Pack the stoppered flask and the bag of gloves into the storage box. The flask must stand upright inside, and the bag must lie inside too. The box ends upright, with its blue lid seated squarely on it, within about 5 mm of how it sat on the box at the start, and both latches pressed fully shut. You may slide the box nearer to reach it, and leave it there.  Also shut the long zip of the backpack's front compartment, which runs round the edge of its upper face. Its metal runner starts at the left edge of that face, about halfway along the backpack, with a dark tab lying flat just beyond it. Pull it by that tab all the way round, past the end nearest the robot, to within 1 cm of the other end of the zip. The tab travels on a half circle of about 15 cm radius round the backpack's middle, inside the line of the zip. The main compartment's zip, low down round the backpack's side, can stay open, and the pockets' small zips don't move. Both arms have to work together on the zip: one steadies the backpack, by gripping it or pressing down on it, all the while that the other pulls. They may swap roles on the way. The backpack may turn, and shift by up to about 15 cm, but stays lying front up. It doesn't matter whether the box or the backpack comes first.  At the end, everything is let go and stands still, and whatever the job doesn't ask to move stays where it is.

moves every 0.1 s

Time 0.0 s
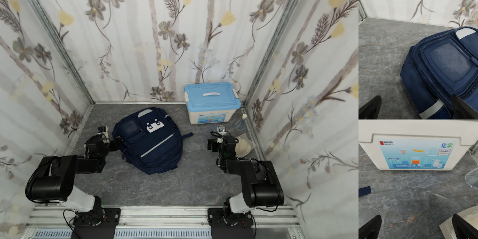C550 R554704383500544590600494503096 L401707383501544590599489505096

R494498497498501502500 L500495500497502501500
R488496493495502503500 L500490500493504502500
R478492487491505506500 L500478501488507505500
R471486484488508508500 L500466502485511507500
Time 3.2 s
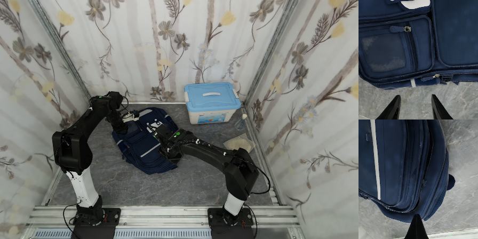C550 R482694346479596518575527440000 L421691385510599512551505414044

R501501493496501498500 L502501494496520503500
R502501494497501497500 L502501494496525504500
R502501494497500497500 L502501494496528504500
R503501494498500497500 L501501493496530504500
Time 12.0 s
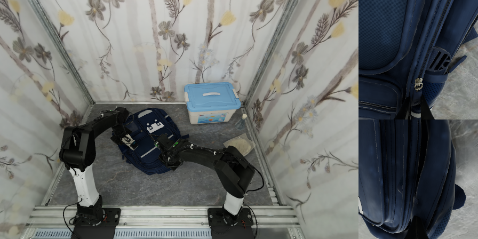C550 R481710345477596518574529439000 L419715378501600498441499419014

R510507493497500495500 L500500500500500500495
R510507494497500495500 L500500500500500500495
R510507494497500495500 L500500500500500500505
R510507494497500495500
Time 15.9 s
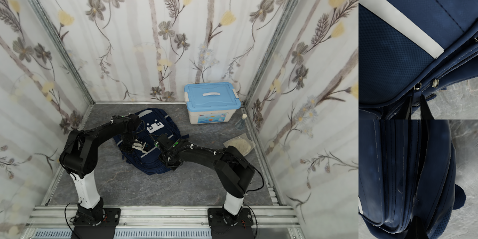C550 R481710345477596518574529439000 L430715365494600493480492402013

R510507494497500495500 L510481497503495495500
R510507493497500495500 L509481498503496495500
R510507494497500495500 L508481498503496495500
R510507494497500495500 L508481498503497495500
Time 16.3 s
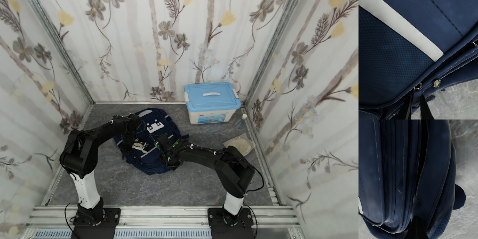C550 R481710345477596518574529439000 L431715364495600493481492402013

R510507494497500495500 L507481499503497495500
R510507493497500495500 L506483499503498496500
R510508493497500495500 L506487501503499497500
R510509493496500495500 L505493502
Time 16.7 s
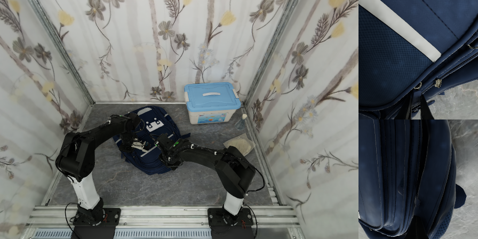C550 R481710346477595519574530439000 L431711363497600494484494401013

R510509494496500495500 L504497503
R510510493496500495500 L503499503
R510510493496500495500 L503499504
R510510492496500495500 L503499504
R509510492496500495500 L503499504
R509510492496500495500 L502499503
R510510492496500495500 L502499504
R510510493496500495500 L502499503
R510510493496500495500 L502499503
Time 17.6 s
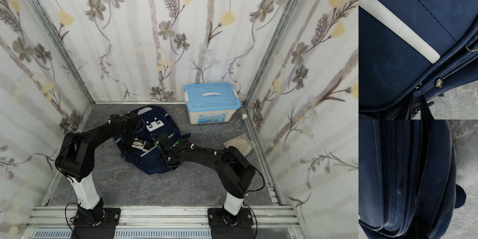C550 R481710346477595519574530439000 L432711363498600495485494401013

R510510492496500495500 L501500503
R510510492496500495500 L501500502
R510510492496499495500
R510510492496499494500
R510510492496499494500
R510510492496499494500 L500501501500500500508
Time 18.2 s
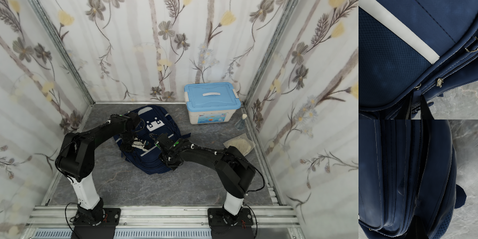C550 R481710346477595519573530439000 L432710364498600495484495401013

R510510492496500494500 L501501501
R510510492496500494500
R511510492496500494500 L501501500
R511510492496499494500 L501502499
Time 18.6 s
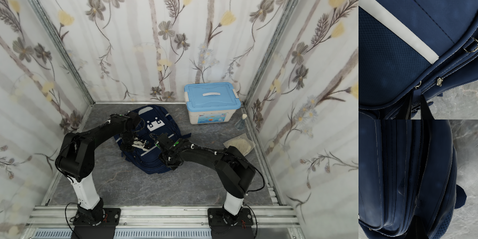C550 R481710346477595519573530439000 L433710364499600496484495401013

R511510492496499494500 L500502499
R511510492496499494500 L500502499
R510509492496499495500 L500502498
R510507493497499495500 L493506495498500503500
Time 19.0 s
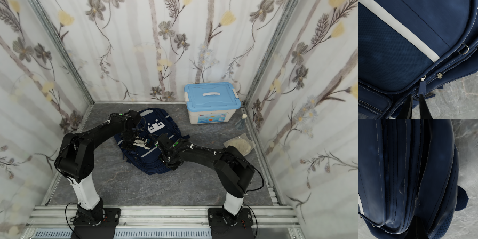C550 R481710346477596518573529439000 L436708365503600498483499401011

R510506493497499495500 L489509493496499505500
R510507492497499495500 L489509493497499505500
R510506493497499495500 L489509493497500505500
R510507493497499495500 L491508494497500505500
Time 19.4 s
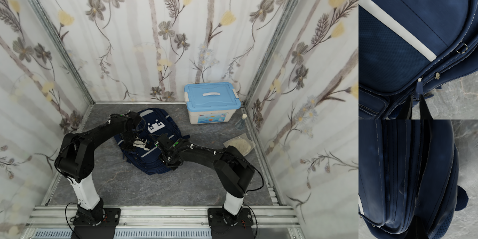C550 R481710346477596518573529439000 L435709364501600497483497401011

R510507493497499495500 L494505497498500503500
R510506493497499495500 L497503498
R510506493497499495500 L498503498
R510507493497499495500 L499503497
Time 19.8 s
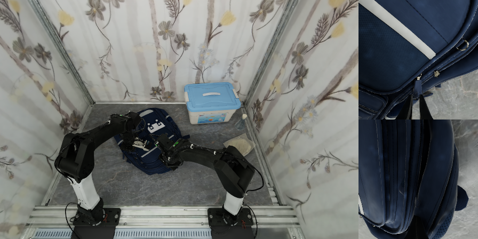C550 R481710346477596518573529439000 L434709364500600497483497401011

R510507493497499495500 L499503498
R510507493497499495500 L499503498
R510506493497499495500 L500503499
R510506493497499495500 L500502499
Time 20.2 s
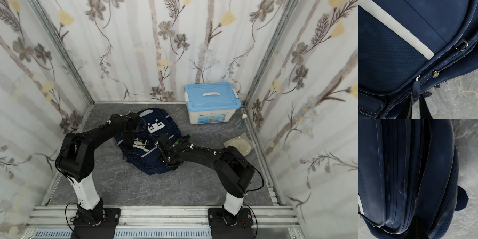C550 R481710346477596518573529439000 L433710364499600496483496402011

R510506493497499495500
R510507493497499495500
R510506493497499495500
R510507493497499495500 L500499500500500496514
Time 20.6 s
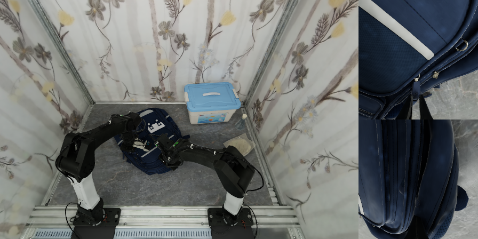C550 R481710346477596518573529439000 L433710364499600496483495402011

R510507493497499495500 L501497500499500493511
R510507493497499495500 L500497500499500486509
R510506493497499495500 L502495502499501481500
R510507492497499495500 L503494502500502477500
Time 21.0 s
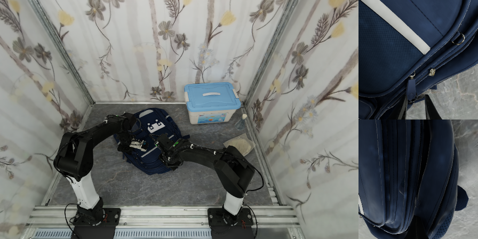C550 R481710346477596518573529439000 L431712362506599491485492401026

R510507493497499495500 L506490505502503474500
R510506493497499495500 L509489506503504472500
R510507493497499495500 L510487506503504471500
R510506493497499495500 L510486506504504471500
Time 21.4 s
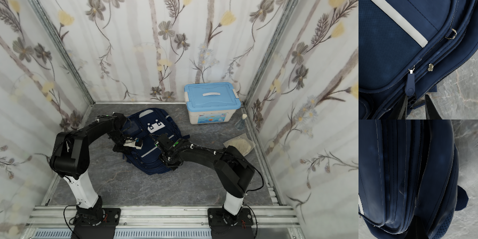C550 R481710346477596518573529439000 L429712363531594487485492401026

R510507493497499495500 L510487505503504471500
R510506493497499495500 L509489504503504471500
R510507493497499495500 L509491504502504470500
R510507493497499495500 L509494501501504477500
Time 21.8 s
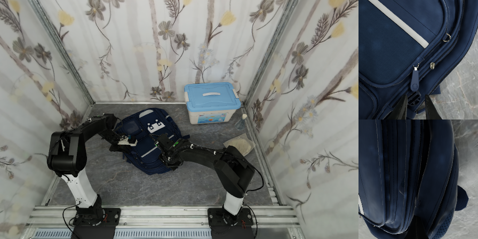C550 R481710346477596518573529439000 L428711364552584488484496401026

R510507493497499495500 L510494499501503485500
R510506493497499495500 L511492499502503490500
R510506493497499495500 L510492499502502493500
R510506493497499495500 L508493499501502495500
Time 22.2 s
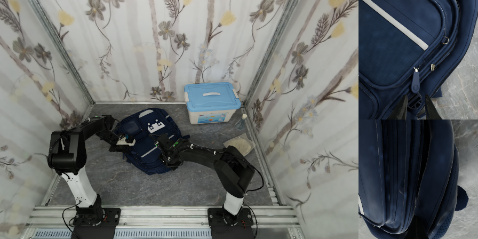C550 R481710346477596518573529439000 L429710364558580488482498402026

R510506493497499495500 L507494499501502496500
R510507493497499495500 L506494499501501497500
R510507493497499495500 L505495500
R510506493497499495500 L503496500
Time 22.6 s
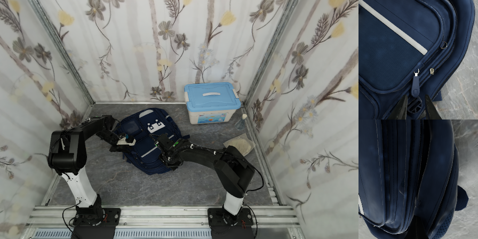C550 R481710346477596518573529439000 L430710364561579487481498402026

R510506493497499495500 L501497501
R510507493497499495500 L500498501
R510506493497499495500 L499498501
R510507493497499495500 L499498501
R510507493497499495500 L499498501
R510506493497499495500 L499498501
R510506493497499495500
R510507493497499495500
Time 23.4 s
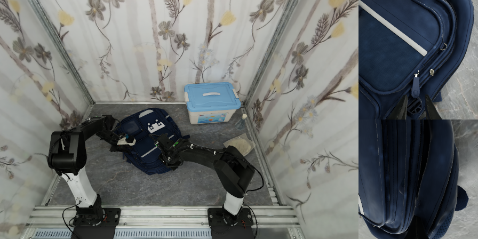C550 R481710346477596518573529439000 L431709364561578488481499402026

R510507493497499495500
R510507493497499495500
R510507493497499495500
R510507493497499495500
R510506493497499495500 L501505500
R510507493497499495500 L503509500500501500500
R510507493497499495500 L504513500
R510506493497499495500 L505515499
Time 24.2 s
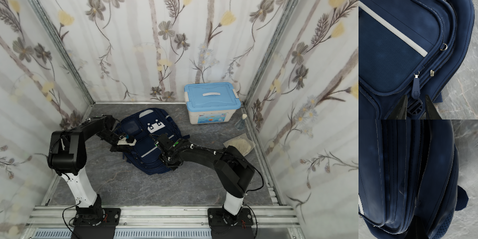C550 R481710346477596518573529439000 L431710364561578488481500402026

R510507493497499495500 L505516499
R510507493497499495500 L505516500
R510506493497499495500 L505517501
R510507493497499495500 L505518501499500500500
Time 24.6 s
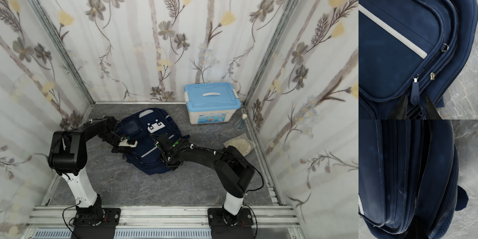C550 R481710346477596518573529439000 L432712363561579488479501402026

R510506493497499495500 L504516501
R510507493497499495500 L502514501
R510507493497499495500 L501514500497499500500
R510506493497499495500 L501513499496499500500
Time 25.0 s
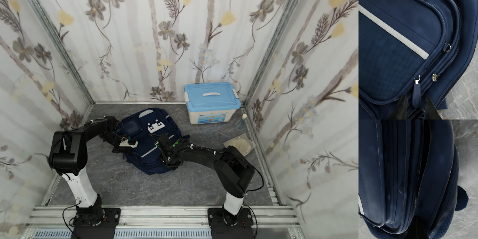C550 R481710346477596518573529439000 L433712364561579489479502402026

R510507493497499495500 L501513499496499500500
R510507493497499495500 L501513499496499500495
R510507493497499495500 L501510499497499500495
R510507493497499495500 L501506500499500500490
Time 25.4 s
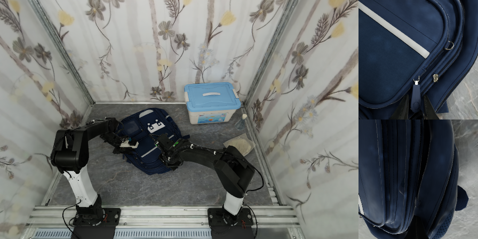C550 R481710346477596518573529439000 L433715364561578487479500402020

R510507493497499495500 L501502499500500500490
R510506493497499495500 L501501499499500500491
R510506493497499495500 L500501499500500500493
R510507493497499495500 L500501500500500500495
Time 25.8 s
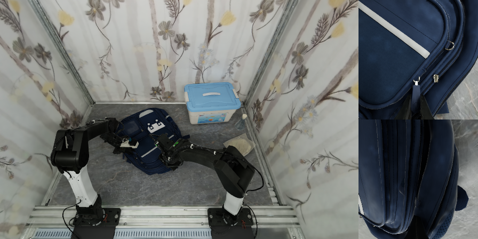C550 R481710346477596518573529439000 L433715364561578487479500402013

R510506493497499495500 L501501499500500500495
R510507493497499495500 L500501499500500500505
R510506493497499495500
R510507493497499495500
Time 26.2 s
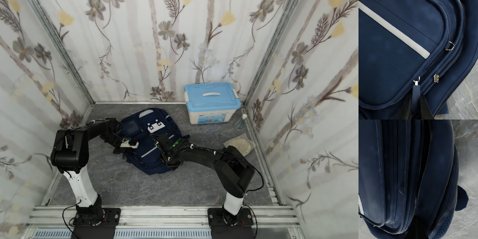C550 R481710346477596518573529439000 L433715364561578487480500402013

R510507493497499495500
R510507493497499495500
R510506493497499495500
R510506493497499495500
R510507493497499495500
R510506493497499495500
R510507493497499495500
R510507493497499495500
R510506493497499495500
R510506493497499495500
R510507493497499495500 L499500500500501503500
R510507493497499495500 L499499500501501505500
R510507493497499495500 L499498500502500510500
R510507493497499495500 L499497500503500514500
R510507493497499495500 L499496500503500516500
